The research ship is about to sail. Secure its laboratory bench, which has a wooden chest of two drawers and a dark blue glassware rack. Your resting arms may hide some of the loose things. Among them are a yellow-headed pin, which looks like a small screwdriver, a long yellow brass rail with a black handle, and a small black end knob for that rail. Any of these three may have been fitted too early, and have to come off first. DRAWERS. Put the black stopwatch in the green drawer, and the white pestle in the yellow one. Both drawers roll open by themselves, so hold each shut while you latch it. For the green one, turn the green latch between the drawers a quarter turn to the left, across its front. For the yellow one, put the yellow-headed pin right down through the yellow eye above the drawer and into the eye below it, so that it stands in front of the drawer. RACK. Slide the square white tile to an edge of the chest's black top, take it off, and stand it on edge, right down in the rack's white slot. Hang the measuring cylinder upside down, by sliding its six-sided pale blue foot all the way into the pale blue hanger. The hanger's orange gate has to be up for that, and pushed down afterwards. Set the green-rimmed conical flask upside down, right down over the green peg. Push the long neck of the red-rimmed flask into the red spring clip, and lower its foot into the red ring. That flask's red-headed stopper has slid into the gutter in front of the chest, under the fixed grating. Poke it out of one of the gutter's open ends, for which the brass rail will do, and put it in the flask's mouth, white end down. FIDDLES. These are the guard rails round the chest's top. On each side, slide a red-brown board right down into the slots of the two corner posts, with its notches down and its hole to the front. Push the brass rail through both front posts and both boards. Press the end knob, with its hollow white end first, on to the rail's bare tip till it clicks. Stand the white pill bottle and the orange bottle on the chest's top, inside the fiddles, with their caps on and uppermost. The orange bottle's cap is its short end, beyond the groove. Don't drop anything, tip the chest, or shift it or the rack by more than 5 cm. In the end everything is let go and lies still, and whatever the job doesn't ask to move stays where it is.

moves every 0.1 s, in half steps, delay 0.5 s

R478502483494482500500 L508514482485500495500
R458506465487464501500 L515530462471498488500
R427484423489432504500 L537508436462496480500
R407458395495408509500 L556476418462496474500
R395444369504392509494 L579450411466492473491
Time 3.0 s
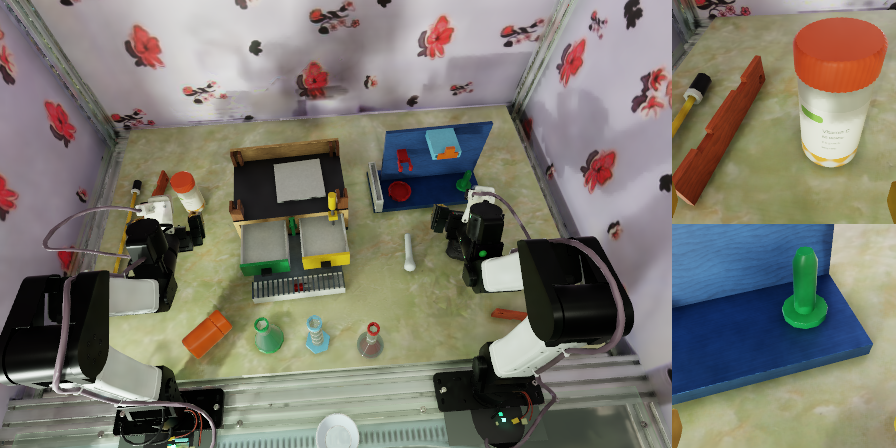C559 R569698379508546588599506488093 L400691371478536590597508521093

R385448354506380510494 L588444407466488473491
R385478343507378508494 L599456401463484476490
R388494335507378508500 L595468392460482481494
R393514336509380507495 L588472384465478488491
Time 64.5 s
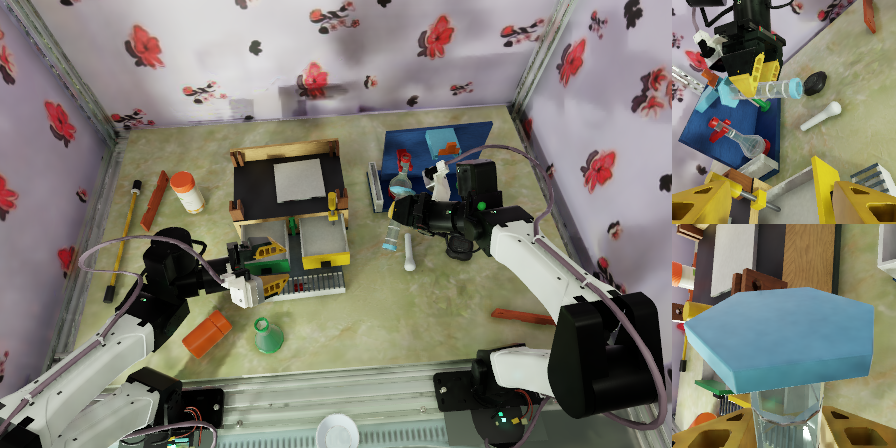C559 R526675361427552544565573522025 L473663327594521528507566425045

R595466551602534454490 L443546409431504505500
R580474550580532462490 L469552431440498500500
R564480552561528470490 L492550452452496499500
R539472545544520481490 L520536458473502498500
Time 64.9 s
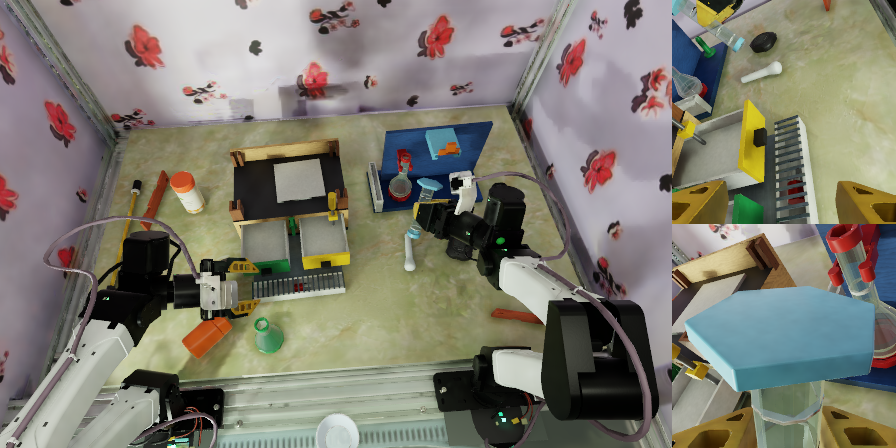C559 R542677370437528573577539551025 L458670317588541522507535407050

R527468541532516488490 L532532455479506495500
R524454534529514491490 L528520463485506495500
R524454527527514492490 L517510476491502495500
R522464517520514492490 L508506482492498497500
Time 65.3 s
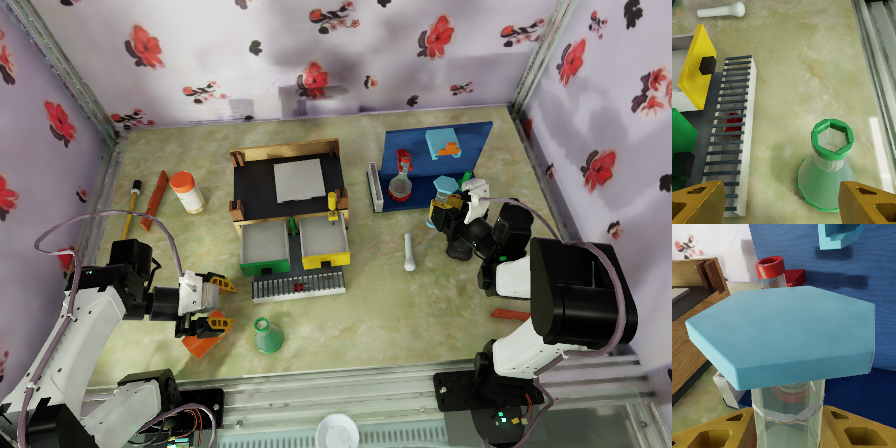C559 R551684377447516583585513551025 L450679313585551514511508401050

R521468515519514493490 L505508479491500495500
R521470515519514495490 L506506476491502495500
R521468515519514495490 L505506474490502495500
R518470514517512495490 L506504476492502497500
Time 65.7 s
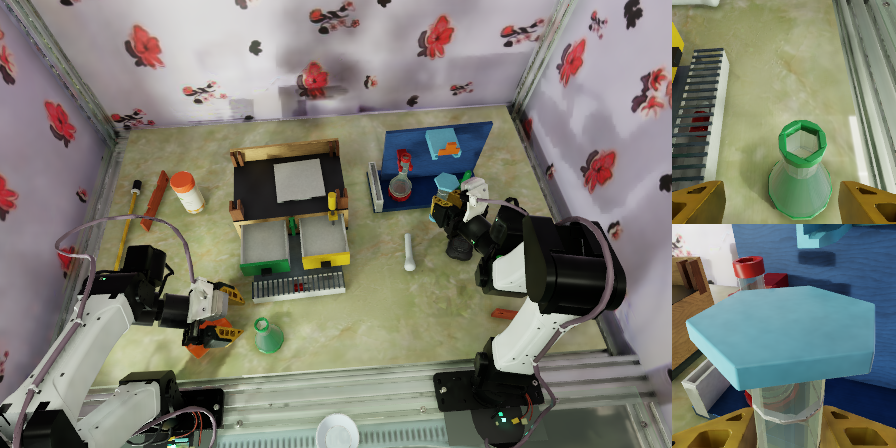C559 R552684380448513584585508551025 L453682310586551508508503400050

R514476509514510497490 L505500481494502496500
R509482507510506498490 L505498485494502496500
R506488504506504498490 L503496490494500496500
R503496501 L504496494
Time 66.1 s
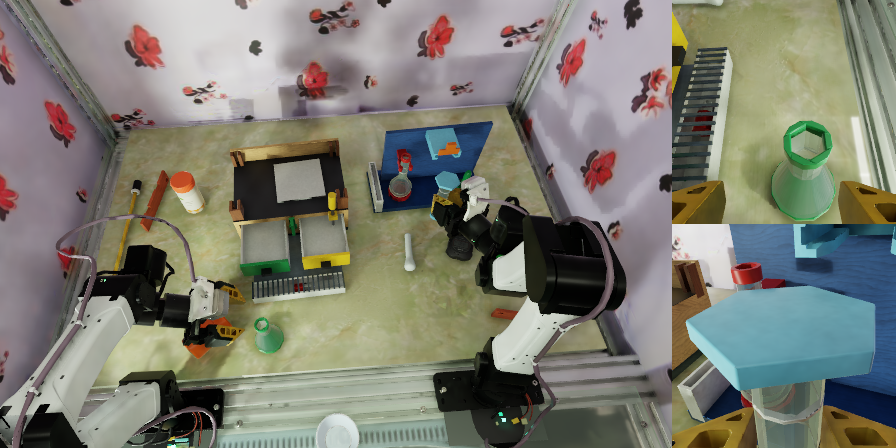C559 R553684381449512585586506550025 L453683310585551509509502400050

L503496497
L502496499
hold
hold
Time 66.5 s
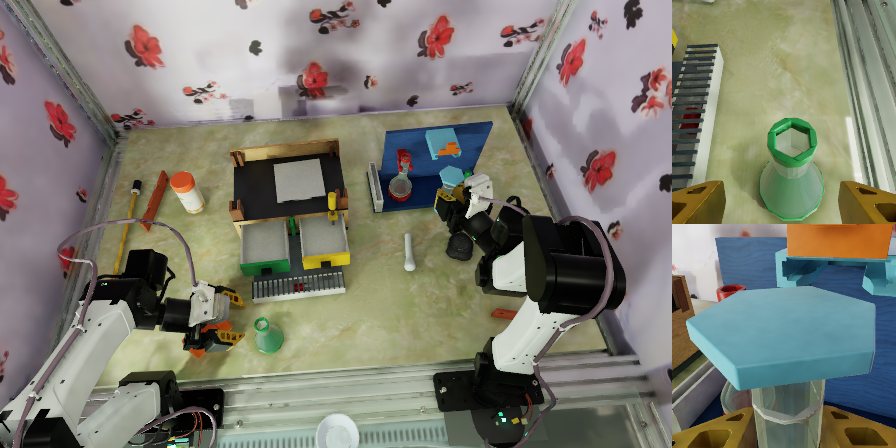C559 R555680382453508588588502547025 L453684308586551507509500400050

hold
hold
hold
R500502504
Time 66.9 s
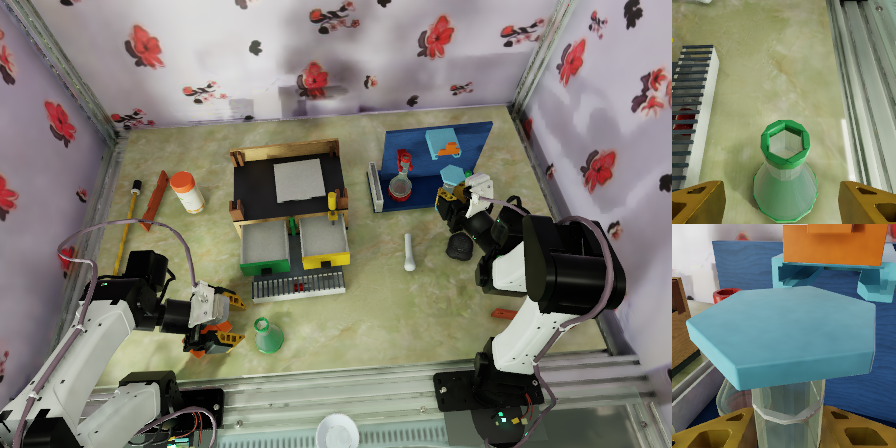C559 R555680382454507589589501546025 L454683307586550506509498400050

R500502511
R498502512
R499506513
R498514516
R497518514494500500490
R497518508492500501490
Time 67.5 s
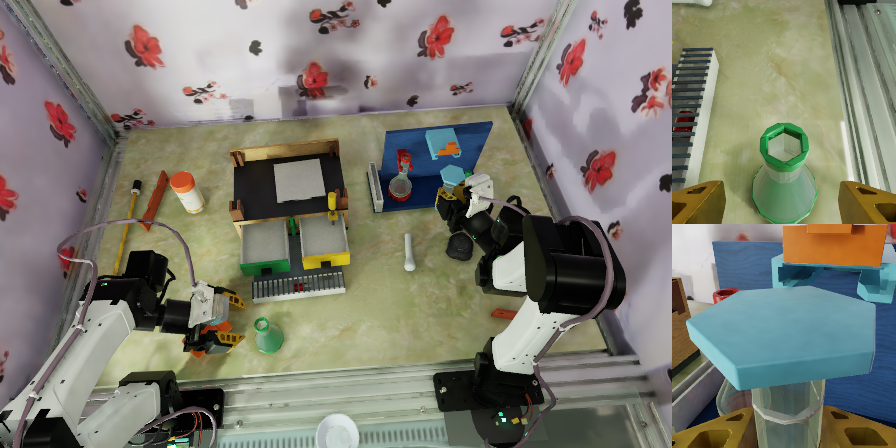C559 R555680383454507589589501546025 L454683307586550506508498400050

R496520501492500501490
R498518501492500501490
R498518501494500500490
R498518501494500500490
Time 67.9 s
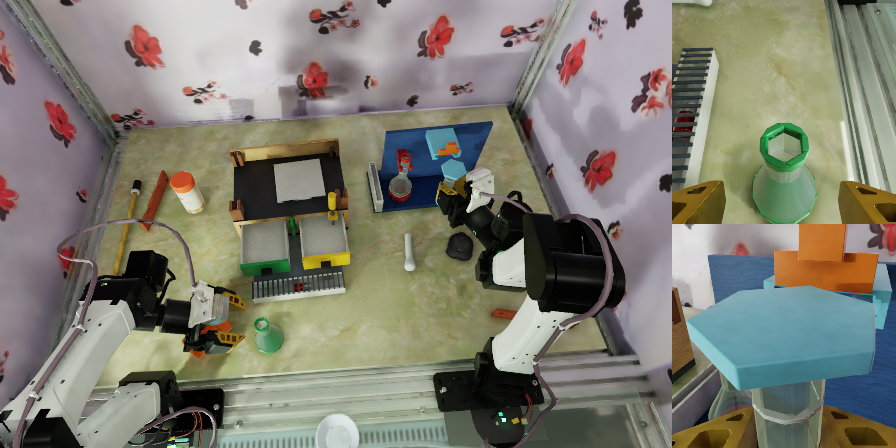C559 R555678385454505589589499546025 L454683307586550506508498400050

R498516501494500502490
R498512501
R500508500
R500502506
R498500512
R498498512
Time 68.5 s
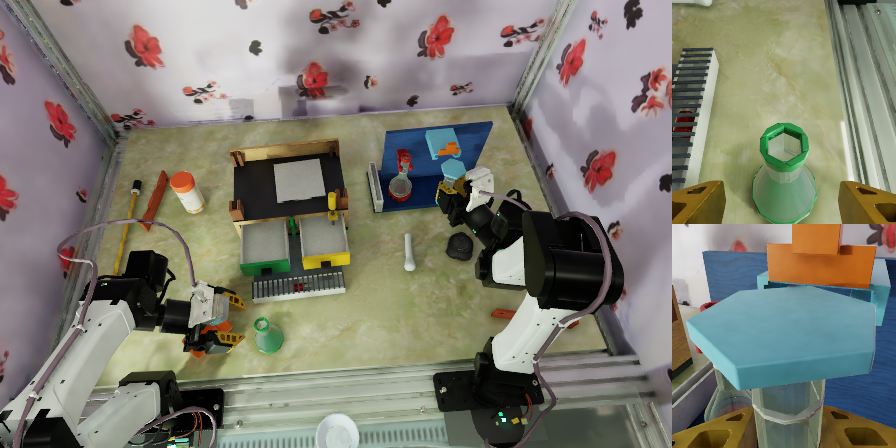C559 R555679386455506589589500546025 L454683307586550506508498400050

R498498507
hold
R496500501
R496500501
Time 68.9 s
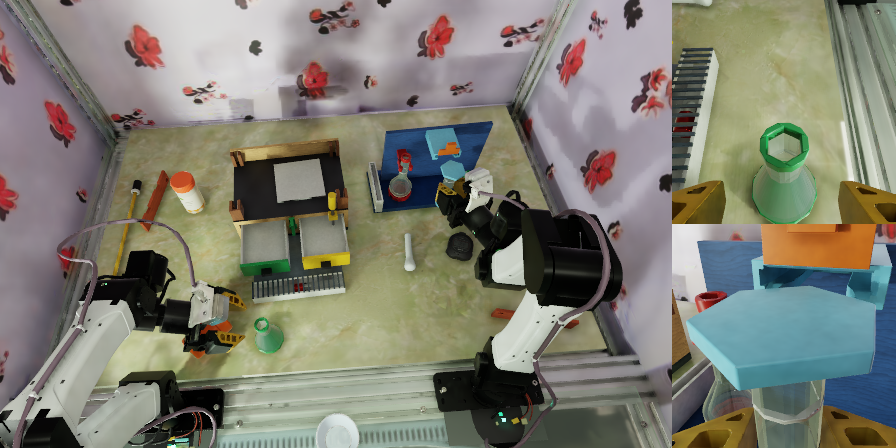C559 R556680386455507589589501545025 L454683307586550506508498400050

R496500501
hold
hold
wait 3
R500500504
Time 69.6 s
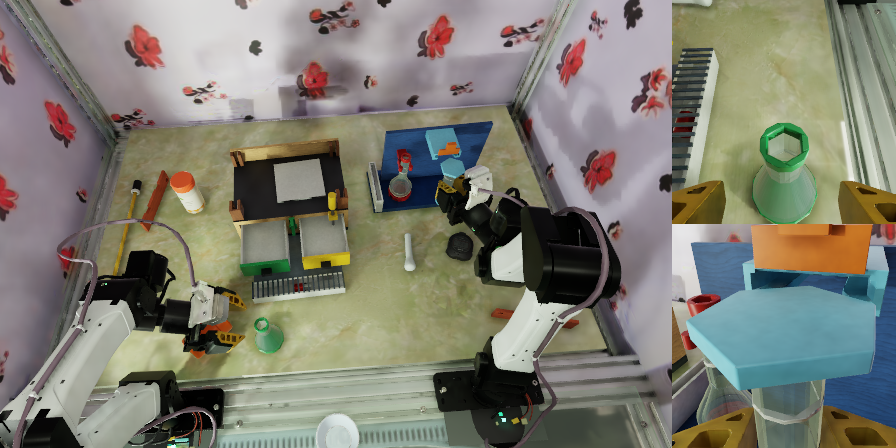C559 R556680387455507589589501545025 L454683307586550506508498400050

R498500512
R498500512
R499498513
R500500515
R501500513
R499504513
R499502513
R499502513
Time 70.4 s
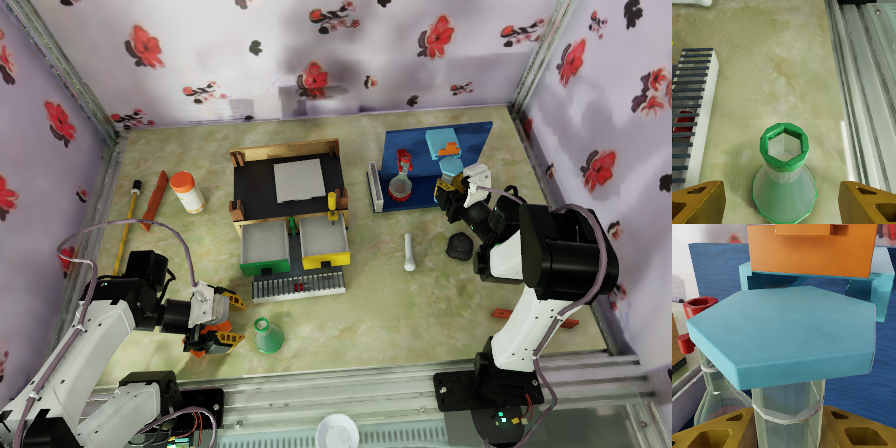C559 R555680389454507589589501546025 L454683307586550506508498400050

R500502515
R500502515
R501502513
R501502513
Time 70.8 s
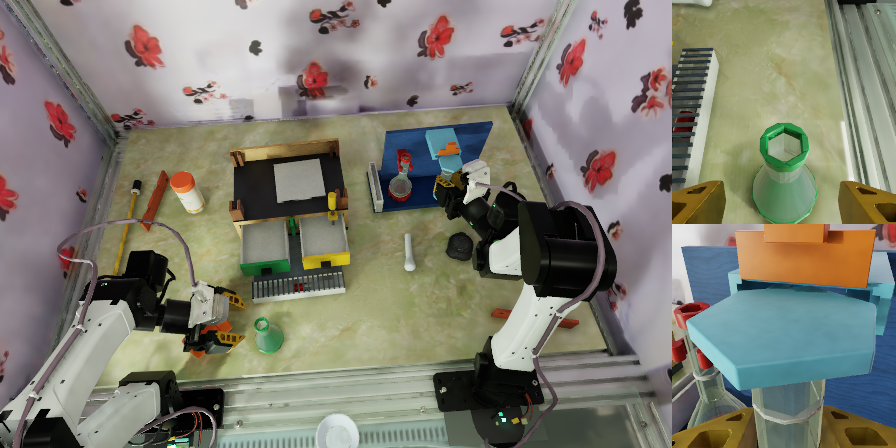C559 R555680391454506589589500546025 L454683307586550506508498400050

R500502515
R499502513
R501502514
R501502514
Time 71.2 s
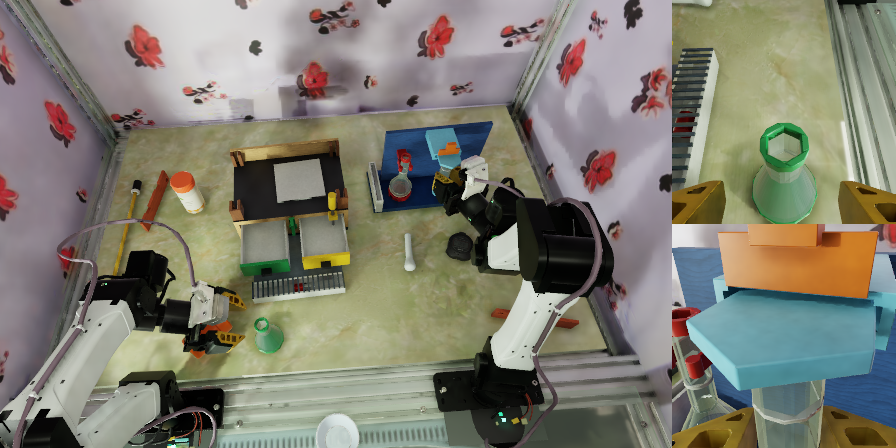C559 R555680394454506589589500546025 L454683307586550506508498400050

R501502514
R501502514
R501502514
R501502514
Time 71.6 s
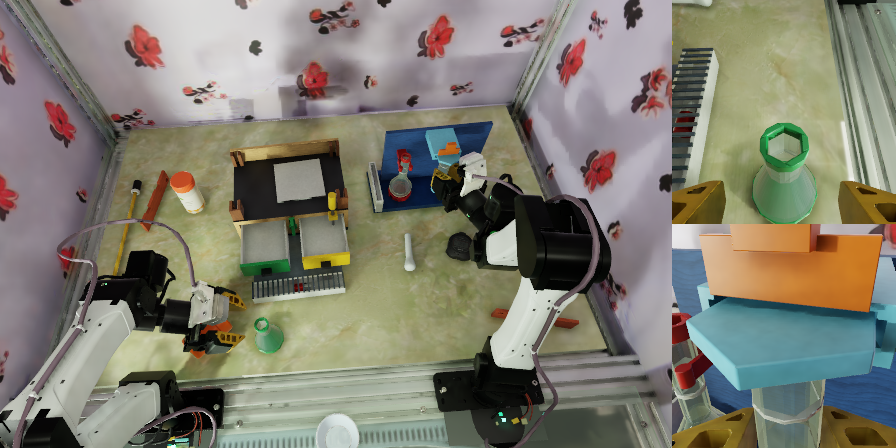C559 R554680396454506589589500546025 L454683307586550506508498400050

R501502514
R502502516
R501502514
R501502514
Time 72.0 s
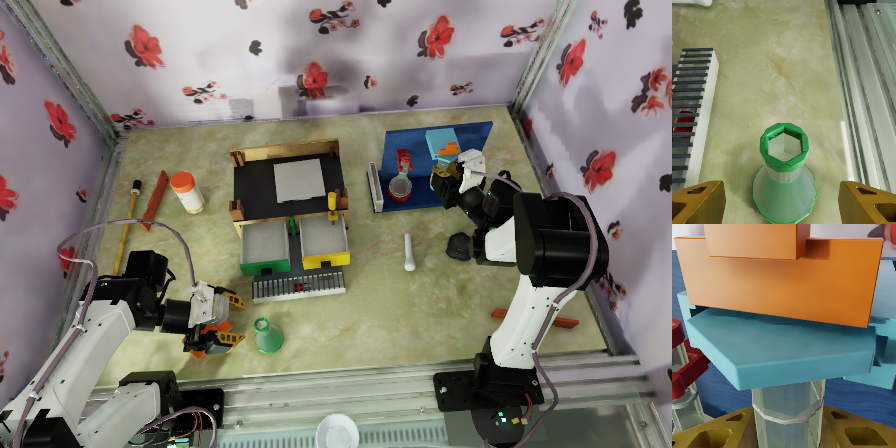C559 R554680398454507589589500546025 L454683307586550506508498400050

R502502516
R501502514
R501502514
R500500515
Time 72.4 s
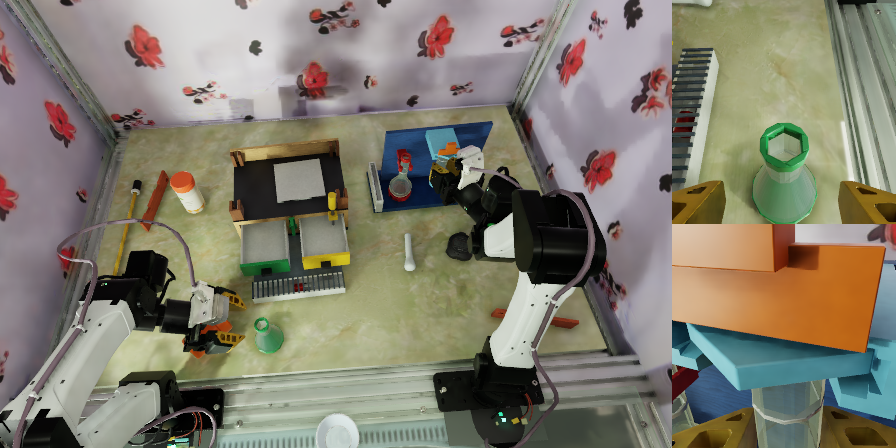C559 R554680400454507589589501546025 L454683307586550506508498400050

R501500514
R502500510
R500500500
hold
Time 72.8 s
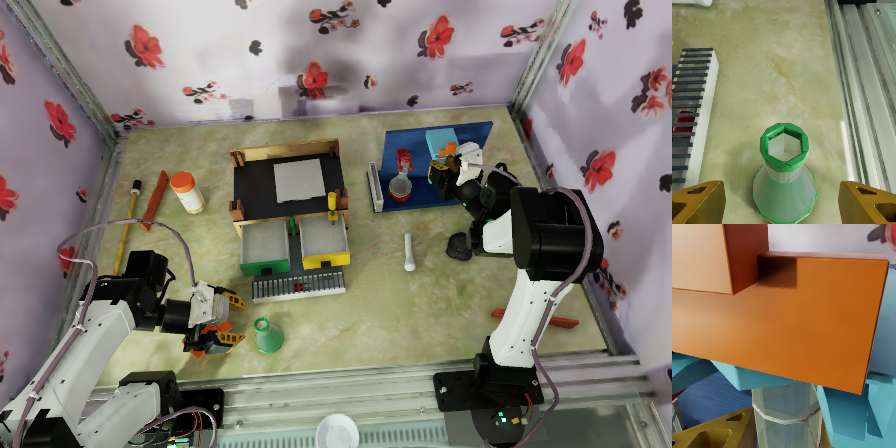C559 R553680403454507589589501546025 L454683307586550506508498400050

hold
hold
R498514494494498500490
R496526491490496502490
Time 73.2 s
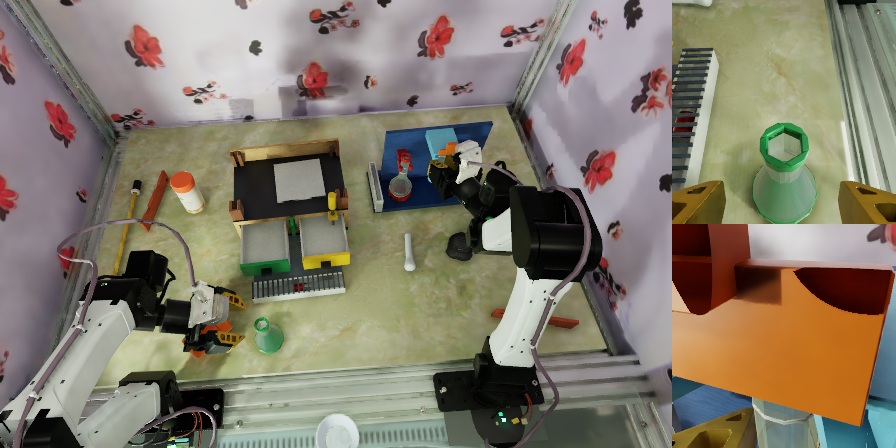C559 R553680404454507589589501546025 L454683307586550506508498400050

R496524491492496501514
R496522491492496501514
R501516480494496500512
R507510469496496500500
R517506455497496499500
R518498448
R523482448506496500500
R517466455510494498500
R510466460512492497500
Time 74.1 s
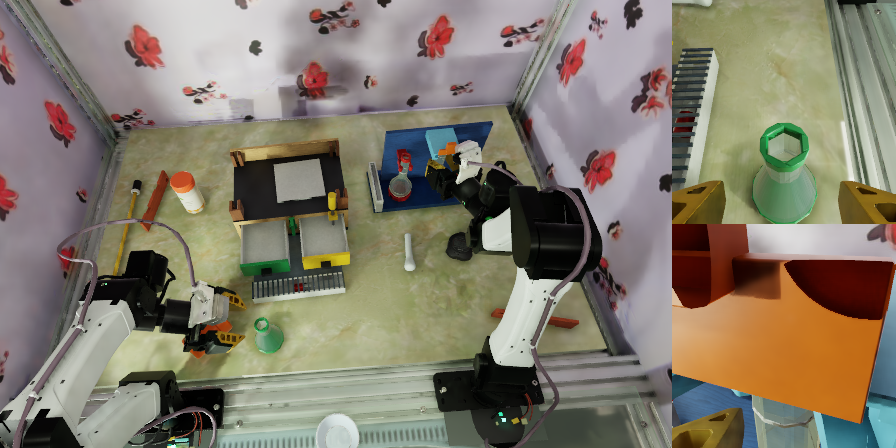C559 R553680403454507589589501546037 L454683307586550506508498400050

R505468464512492497500
R506470465510492498500
R507474467510494498500
R508474467510496498500
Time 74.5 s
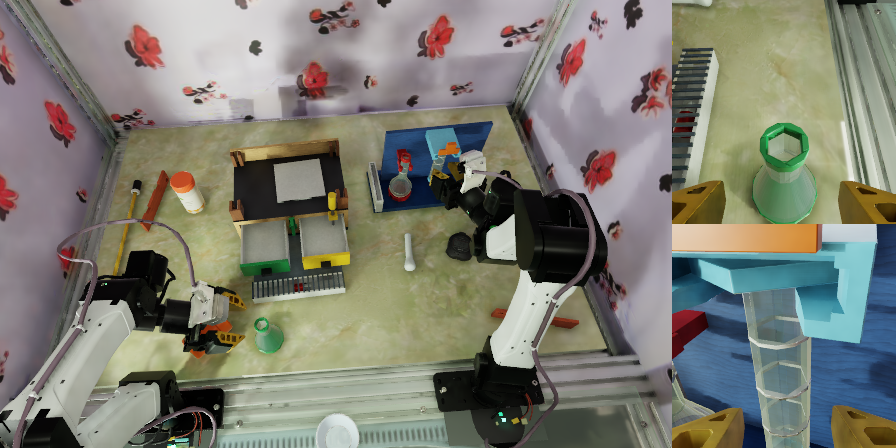C559 R556684399456511589590504544037 L454683307586550506508498400050

R508474467509496496500
R505474470507494497500
R503474475510494498500
R500478478507494497500
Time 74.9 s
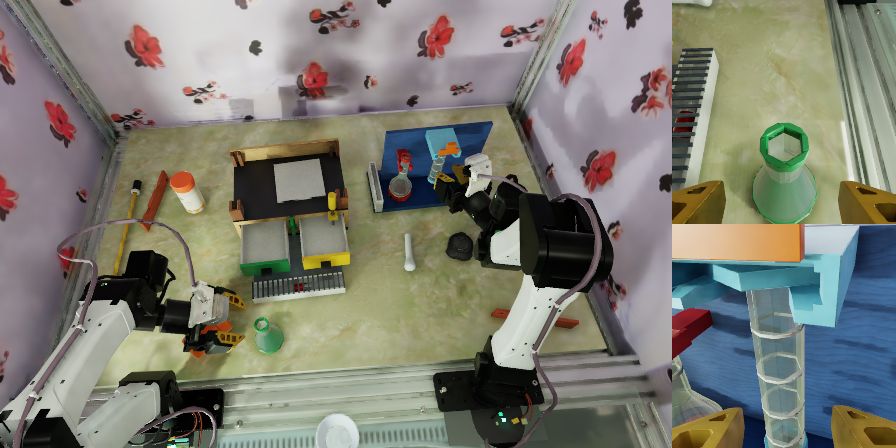C559 R558683396456510589590503544037 L454683307586550506508498400050

R498484477506494498500
R498484477506494498500
R498484477506494498500
R498484484506494498500
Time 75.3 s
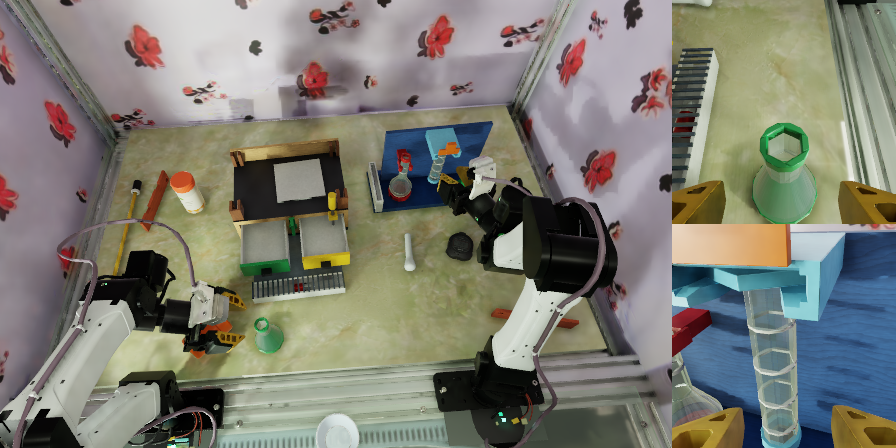C559 R560682394457509590590503543037 L454683307586550506508498400050

R497486493506496498500
R499494496
R499498496
hold
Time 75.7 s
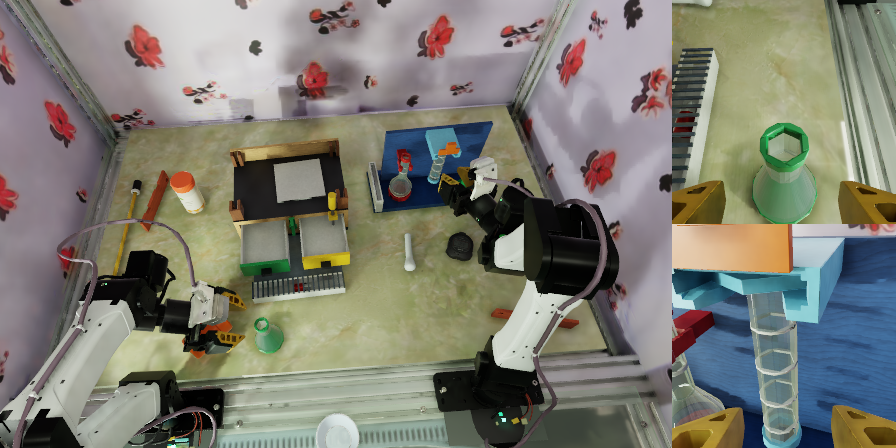C559 R560681393456509590590503544037 L454683307586550506508498400050

hold
hold
hold
hold
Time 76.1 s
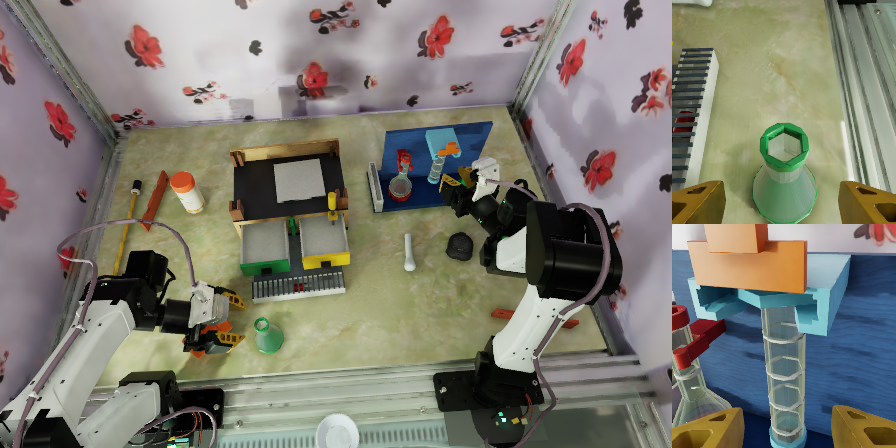C559 R559679391454507589589502546037 L454683307586550506508498400050

hold
R500496506503504501500
R502494510504508500500
R500490515505512502481
R495490521506518504481
R494492522506518504478
R490496523504518505488
R496502523500516506500
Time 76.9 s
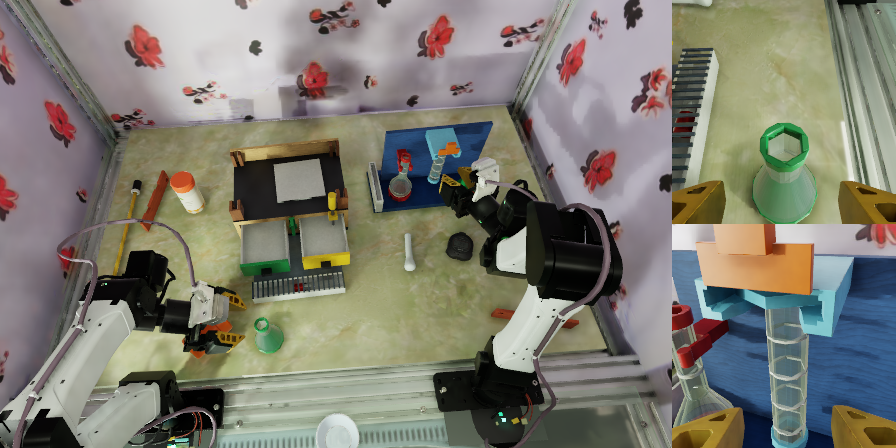C559 R559679391454506589589501546037 L454683307586550506508498400050

R495508519498512507495
R492514518496508506495
R496516517496508506500
R498518516494506507500
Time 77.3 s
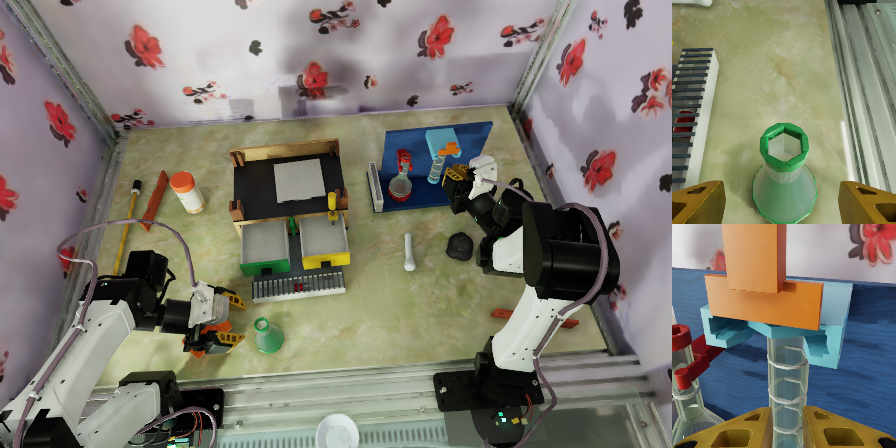C559 R558676393458502591591497542008 L454683307586550506508498400050

R501518514494506507500
R501520514494506507500
R501520514493506505500
R501520514493506505500
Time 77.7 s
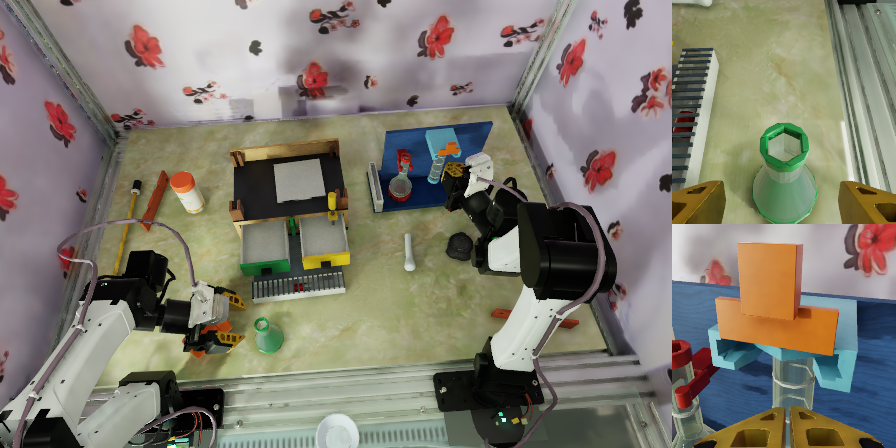C559 R557674393460500592592497539000 L454683307586550506508498400050

R501518513493504505500
R500508511495504504500
R501502508
R500502504
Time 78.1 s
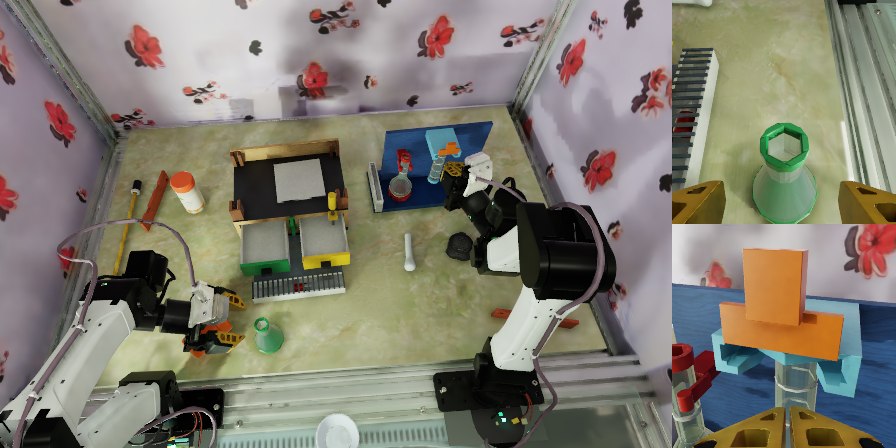C559 R556674394461500592592497539000 L454683307586550506508498400050

R501504502
R500506500
R500506500
R500506500
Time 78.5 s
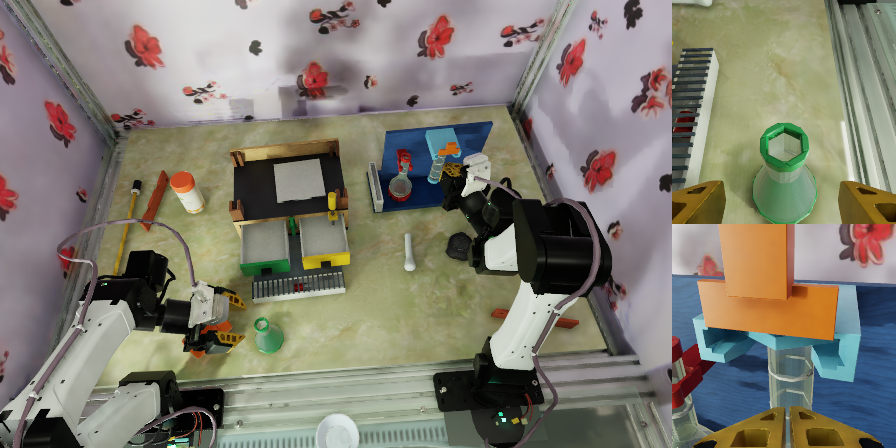C559 R556676395463501593593500537000 L454683307586550506508498400050

R500506500
R500504500
hold
hold
R499500503
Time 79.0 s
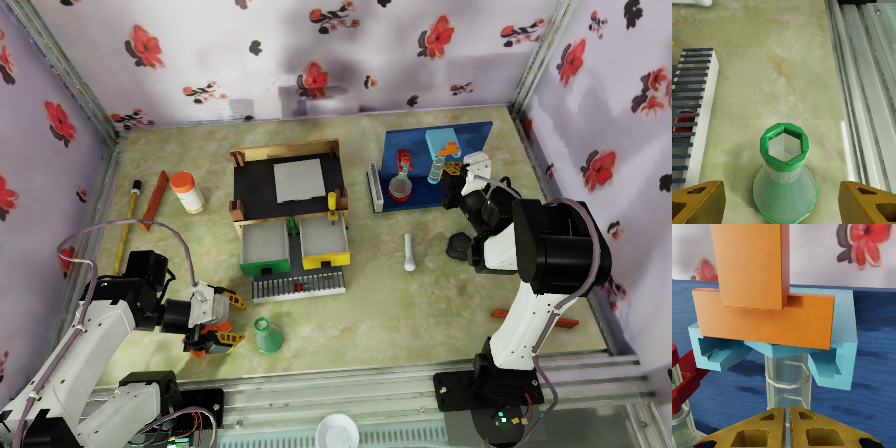C559 R557676395464501593593500536000 L454683307586550506508498400050

R498500507
R498500512
R498502512
R497502510
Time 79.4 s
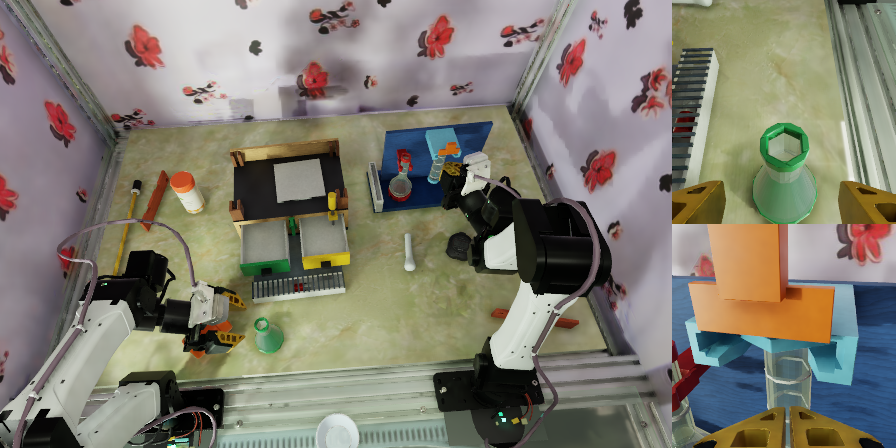C559 R557677396464502593593500536000 L454683307586550506508498400050

R495502510
R495502510
R496502512
R495502510
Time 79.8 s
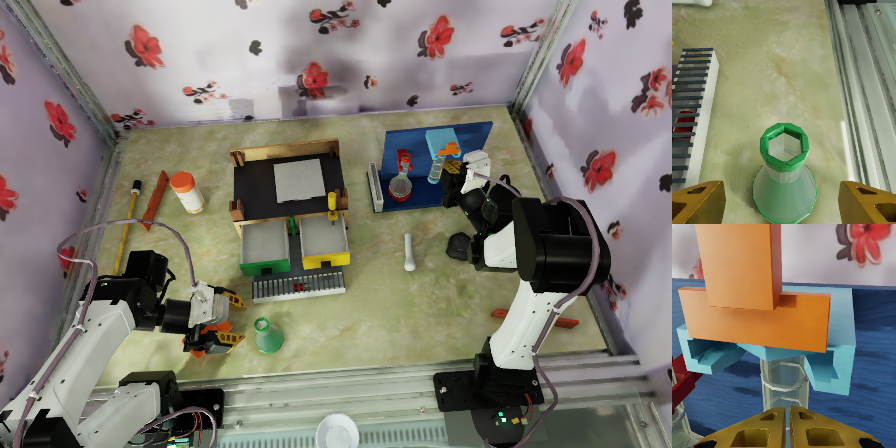C559 R557676397464501593593500536000 L454683307586550506508498400050

R496502512
R500500500
hold
hold
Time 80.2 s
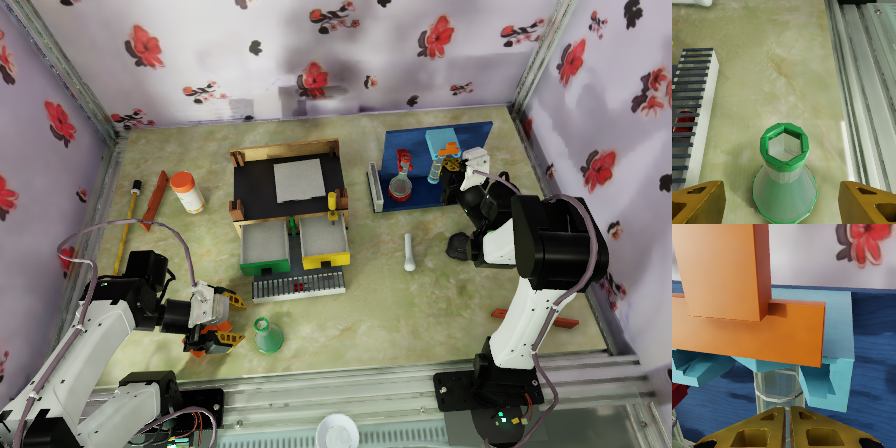C559 R557676399464501593593500536000 L454683307586550506508498400050

hold
R503498492
R506498483502498499500
R515508462496500500500
R521518438489500500500
R527522421476506499500
R523508416466510496500
R508486422460512492500
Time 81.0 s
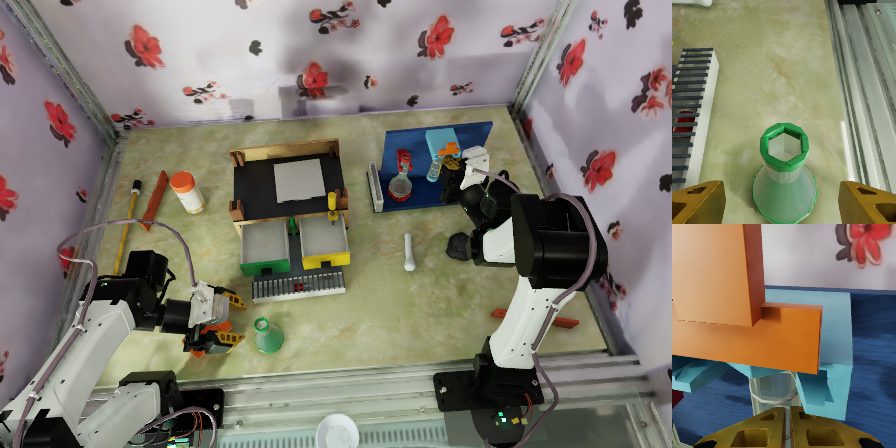C559 R557676399464501593593500536000 L454683307586550506508498400050

R505488425453516489500
R504492438445522487500
R501494452440526485500
R499468486441526482500
